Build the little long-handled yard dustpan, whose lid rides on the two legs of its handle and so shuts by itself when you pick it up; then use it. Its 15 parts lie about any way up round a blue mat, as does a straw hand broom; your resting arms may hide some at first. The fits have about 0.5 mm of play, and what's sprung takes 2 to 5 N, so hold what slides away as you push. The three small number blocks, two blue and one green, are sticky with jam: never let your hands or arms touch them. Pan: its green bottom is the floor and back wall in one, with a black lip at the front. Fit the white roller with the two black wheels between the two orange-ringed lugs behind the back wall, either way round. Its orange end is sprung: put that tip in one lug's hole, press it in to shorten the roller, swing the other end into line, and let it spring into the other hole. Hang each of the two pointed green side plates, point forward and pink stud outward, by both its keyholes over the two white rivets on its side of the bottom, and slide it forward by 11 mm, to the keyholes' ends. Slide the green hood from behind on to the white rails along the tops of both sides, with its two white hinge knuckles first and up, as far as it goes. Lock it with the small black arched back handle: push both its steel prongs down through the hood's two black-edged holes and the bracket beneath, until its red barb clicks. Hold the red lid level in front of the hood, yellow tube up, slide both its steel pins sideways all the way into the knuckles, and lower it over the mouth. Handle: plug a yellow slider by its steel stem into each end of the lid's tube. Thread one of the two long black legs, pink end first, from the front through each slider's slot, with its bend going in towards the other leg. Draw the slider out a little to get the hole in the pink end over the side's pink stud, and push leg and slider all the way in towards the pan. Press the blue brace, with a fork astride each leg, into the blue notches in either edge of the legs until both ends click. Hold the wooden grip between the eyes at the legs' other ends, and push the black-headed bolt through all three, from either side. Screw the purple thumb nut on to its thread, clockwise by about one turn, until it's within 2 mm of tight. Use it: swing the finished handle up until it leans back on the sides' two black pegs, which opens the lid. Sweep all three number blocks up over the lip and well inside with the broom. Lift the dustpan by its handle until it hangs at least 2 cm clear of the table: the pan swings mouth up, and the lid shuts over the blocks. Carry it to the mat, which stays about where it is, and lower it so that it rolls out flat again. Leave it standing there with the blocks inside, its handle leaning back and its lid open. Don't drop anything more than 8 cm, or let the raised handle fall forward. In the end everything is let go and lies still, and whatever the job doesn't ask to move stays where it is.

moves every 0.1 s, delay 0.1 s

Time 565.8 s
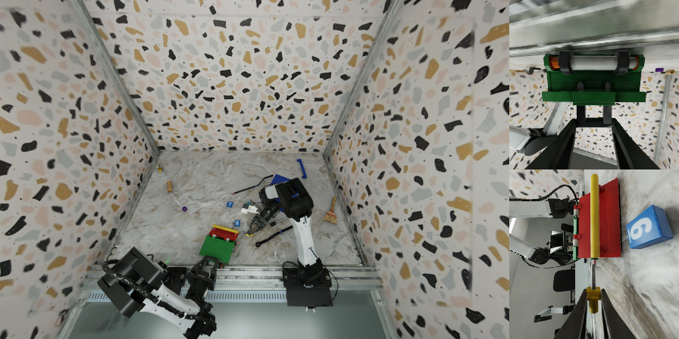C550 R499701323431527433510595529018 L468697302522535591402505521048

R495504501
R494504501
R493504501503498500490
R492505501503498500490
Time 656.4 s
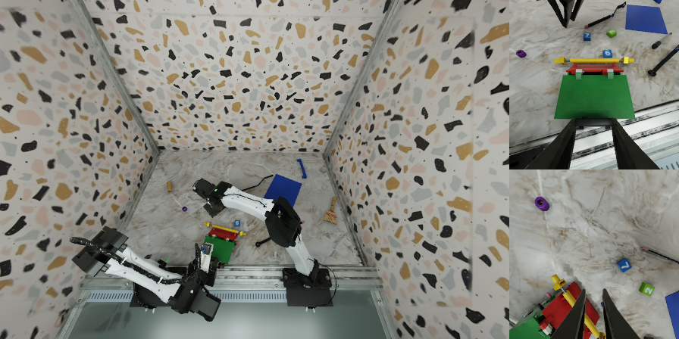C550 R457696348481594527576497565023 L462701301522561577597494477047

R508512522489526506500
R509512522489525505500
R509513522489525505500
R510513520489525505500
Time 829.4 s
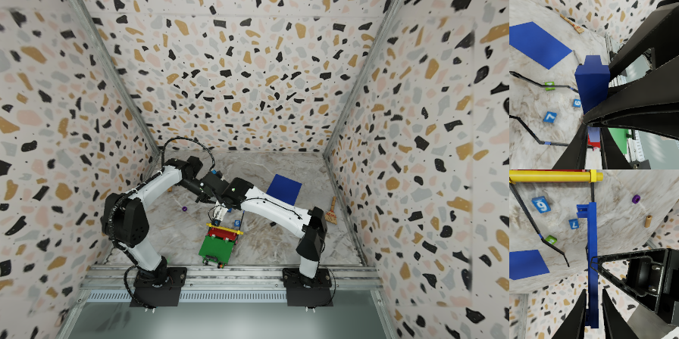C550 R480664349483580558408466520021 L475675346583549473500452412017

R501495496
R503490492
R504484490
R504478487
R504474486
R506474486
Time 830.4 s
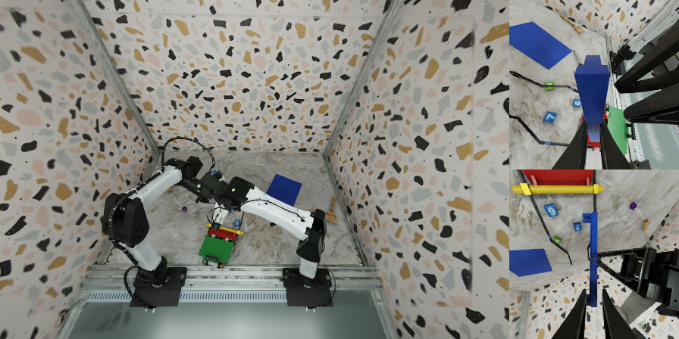C550 R481660344484581556407469520021 L475675346583549473500452412017

R504486499503502503500
R503486499503502503500
R503486499503502503500
R503486499503501503500
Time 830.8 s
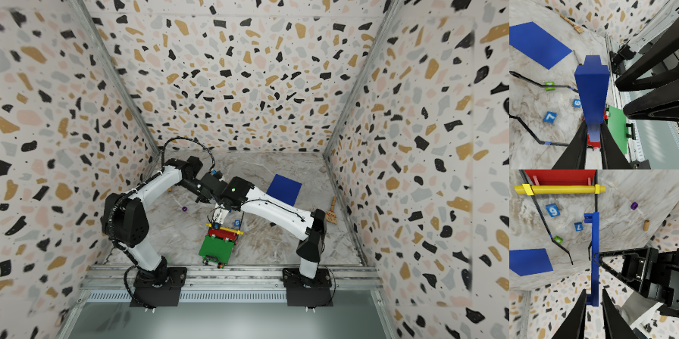C550 R481660344485581556407469520021 L475675346583549473500452412018

R503486499503501503500
R503486499503501503500
R503486499503501503500
R503486499503501503500
R503486499503501503500
R503487499502501503500
R502489500502501503500
R501492500
R500496500
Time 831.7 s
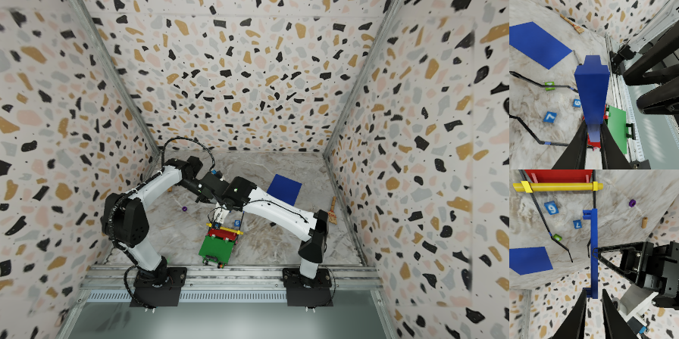C550 R482657344484580558408467520021 L475675346583549473500452412018

R500497500
R500497500
R500497500
R500497500
R500497500
R500497500
R499497500
R499498500
R499498500
R499498500
R499498500
R499498500
R499498500
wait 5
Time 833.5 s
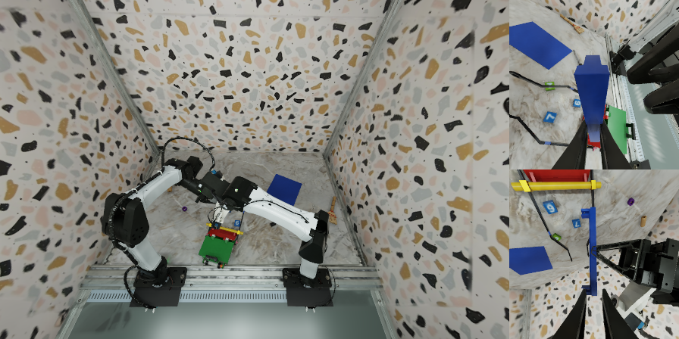C550 R482657344483580558408466520021 L475675346583549473500452412018

hold
hold
R500501497497504503540
R499500494494508507540
R499501490492511510524
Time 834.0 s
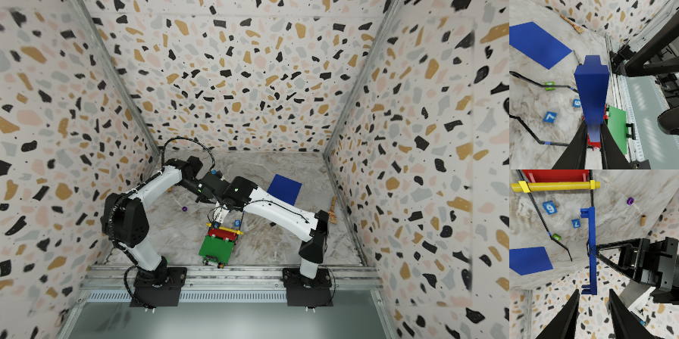C550 R482656344483580558408466521040 L475675346583549473500452412018

R498503488490513512500
R498505485488514512500
R498503484487514513500
R498502484486515514500
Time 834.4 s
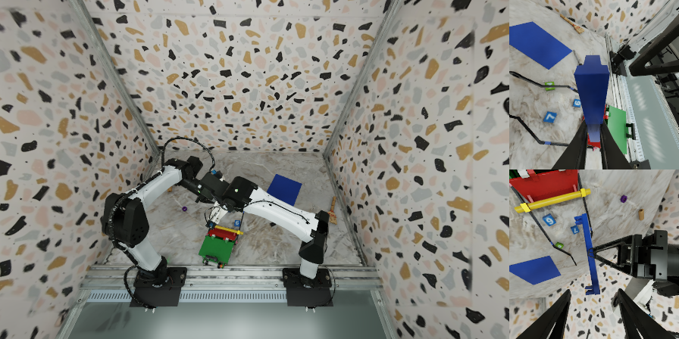C550 R481656340482581555417458536064 L475675346583549473500452412018

R498502483486515514500
R498502482485517514500
R498501481485517514500
R498500480484518515500
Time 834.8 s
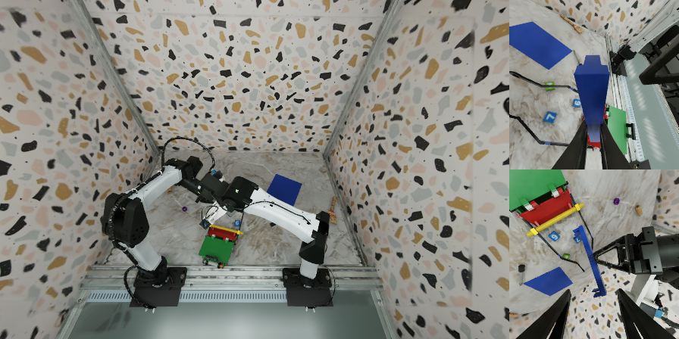C550 R480657335480585550430453553064 L475675346583549473500452412018

R499502480484519514500
R500501480483520514500
R499500480483521514500
R499500479482521514500
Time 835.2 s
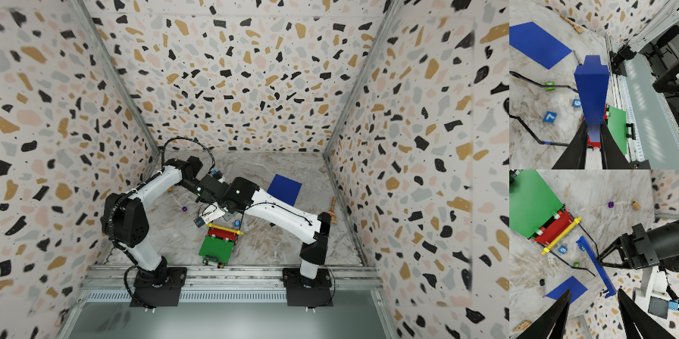C550 R478657330478587543448452570064 L475675346583549473500452412018

R499500479482521513500
R500500478482521513500
R500499478482522512500
R500500478482522511500
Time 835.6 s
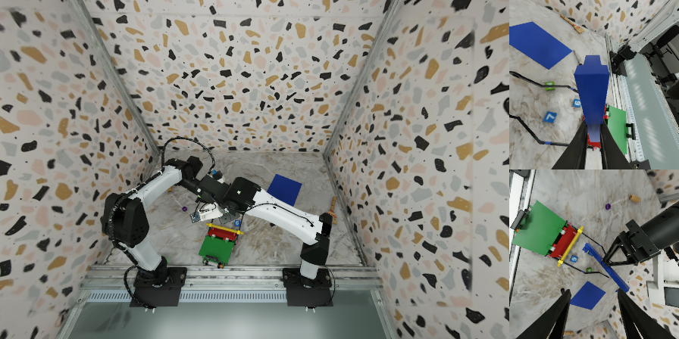C550 R477656325476590537467456584064 L475675346583549473500452412018

R499500479482522511500
R499501479482522510500
R500501479482523509500
R499501479482523509500
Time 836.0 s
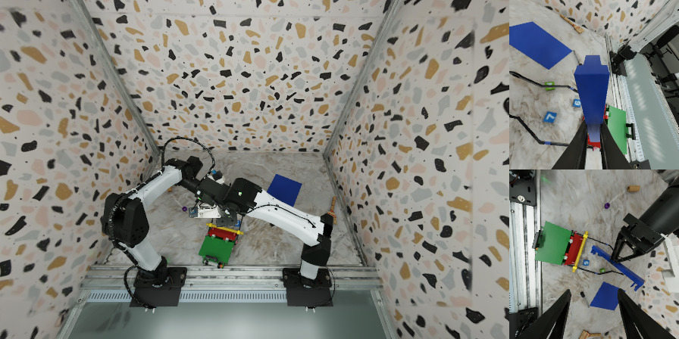C550 R476655319475592530493467594064 L475675346583549473500452412018

R499502479482524508500
R499503479482524507500
R499503479483524506500
R498505480483525505500
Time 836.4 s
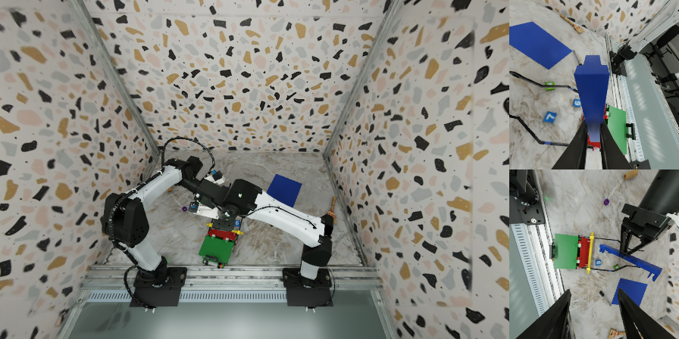C550 R474654314474593524518480596064 L475675346583549473500452412018

R497507480483525504500
R496509482484526503500
R495512482484526502500
R494515483485526501500
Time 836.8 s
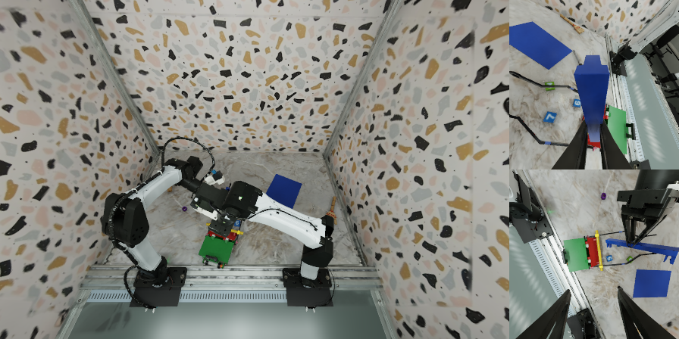C550 R473652310473594520541493591064 L475675346583549473500452412018

R493518483485526499500
R492521484486527498500
R491522484487527497500
R491524485488528497500
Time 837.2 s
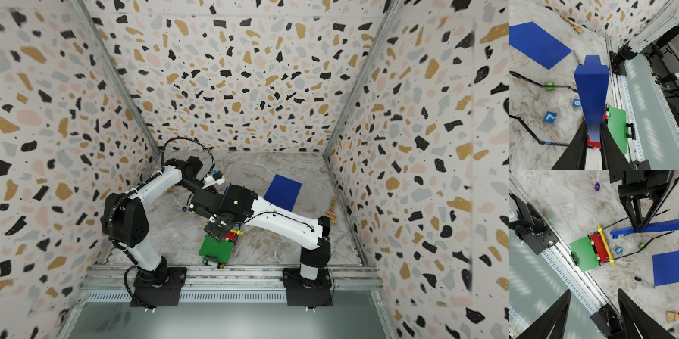C550 R471654306476596516563502578064 L475675346583549473500452412018

R491524486489528496500
R491526487492529495500
R491527488494529495500
R491530489497530494500 L501507498502502508490
